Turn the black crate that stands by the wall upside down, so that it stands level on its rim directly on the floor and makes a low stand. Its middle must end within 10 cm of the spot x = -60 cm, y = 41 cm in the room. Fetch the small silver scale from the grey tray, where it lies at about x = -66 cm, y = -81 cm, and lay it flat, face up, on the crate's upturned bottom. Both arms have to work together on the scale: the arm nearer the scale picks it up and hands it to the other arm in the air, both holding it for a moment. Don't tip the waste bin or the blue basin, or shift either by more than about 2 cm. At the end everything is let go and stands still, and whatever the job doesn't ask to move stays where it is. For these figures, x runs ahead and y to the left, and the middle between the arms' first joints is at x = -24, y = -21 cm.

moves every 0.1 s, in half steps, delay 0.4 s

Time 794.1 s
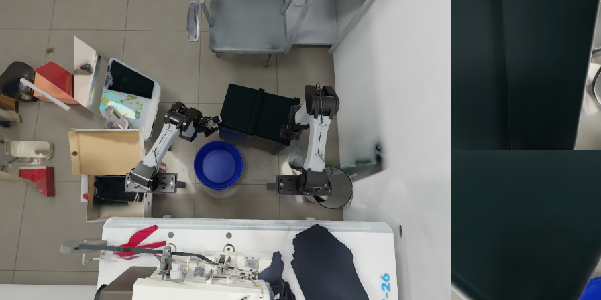C581 R492836343577558526533499406045 L584819322505600497596494471000

R518482506506506492500 L510514496
R532466512510512488500 L512514496498498500500
R542450518514516482500 L512514496
R556434522518520478500 L512514496
R568418526522524472500 L510516496
R578404529524530468500 L510516496
R580404525524528470500 L514516494
R580406521522528474500 L516514494500500498500
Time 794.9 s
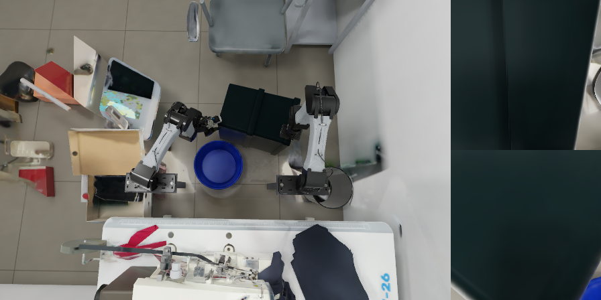C581 R492836343577558527533499406044 L584819322505600496596494471000

R582406519522526476500 L518512496
R582408517520524478500 L520512496
R584406515520524478500 L522512494
R500500500500500500500 L500500500
R500500500 L500500500
